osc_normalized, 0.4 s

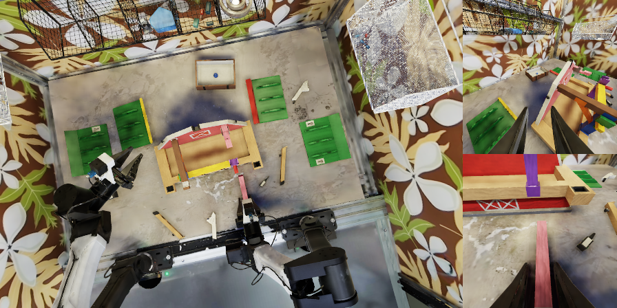R 137 -100 14, 86 0 -51, 0 -100 -1, 36. L 360 194 208, 66 -74 -17, -74 -67 7, 34. Camera 248 -70 867, 8 -2 -100, -21 -98 0

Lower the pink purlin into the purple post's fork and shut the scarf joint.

[0.064, -0.001, 0.011, 0.006, 0.178, 0.010, 0.22, 0.000, 0.000, 0.000, 0.000, 0.000, 0.000, 0.26]
